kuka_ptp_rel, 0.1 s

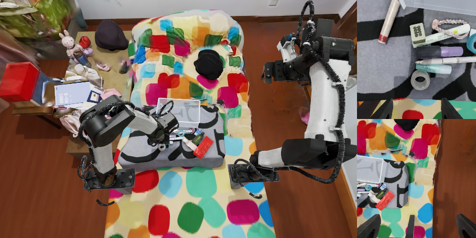R joints -12 77 98 -84 -6 -12, 273 -352 474, 47 1 -88, 1 -100 0, 94. L joints -52 107 42 -18 -10 -52, 201 105 102, 22 2 -98, 1 -100 -2, 58. Camera -174 21 996, 48 -2 -88, -4 -100 0

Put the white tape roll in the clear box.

L: PTP_REL {A1 0.25, A2 0.76, A3 -0.09, A4 0.86, A5 0.35, A6 0.41}
L: GRIP(57.0)
